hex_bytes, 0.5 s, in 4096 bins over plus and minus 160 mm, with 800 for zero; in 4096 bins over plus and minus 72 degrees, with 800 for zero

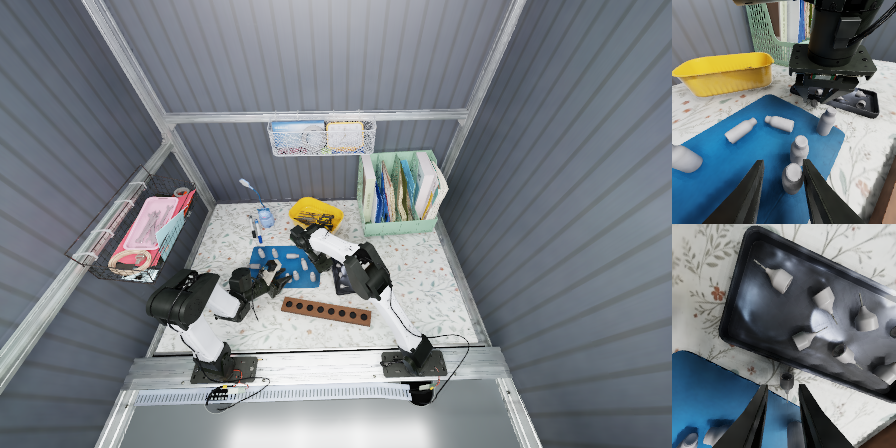R -54 865 485, 21 97 13, 52 0 -85, 30. L -207 843 437, 70 33 64, 67 2 -74, 41. Camera 892, -1 77 63, 100 1 0

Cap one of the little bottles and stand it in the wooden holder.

7FB81B8277FC8057FBAA37958168127F37E47E98E0
